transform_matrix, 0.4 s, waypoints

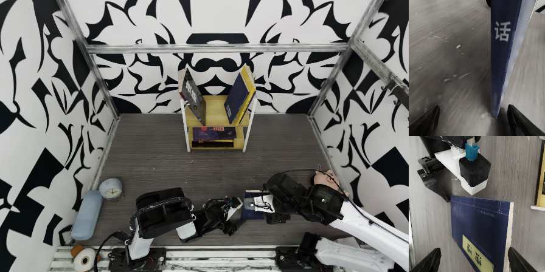R 146 -149 176, 37 27 -89, 92 2 39, 77. L 163 -74 15, 40 -80 -45, -87 -48 8, 79. Camera -120 67 891, 62 -1 -78, -1 -100 0
right matrix: -0.126 0.921 0.369 0.146 0.963 0.024 0.268 -0.149 0.238 0.389 -0.890 0.176; gripper: 0.077
left matrix: 0.279 -0.874 0.397 0.163 -0.359 -0.479 -0.801 -0.074 0.890 0.081 -0.448 0.015; gripper: 0.079

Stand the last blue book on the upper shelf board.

right matrix: -0.095 0.933 0.347 0.135 0.967 0.004 0.253 -0.159 0.235 0.360 -0.903 0.171; gripper: 0.076
left matrix: 0.212 -0.971 0.109 0.159 -0.256 -0.163 -0.953 -0.098 0.943 0.174 -0.284 0.057; gripper: 0.064
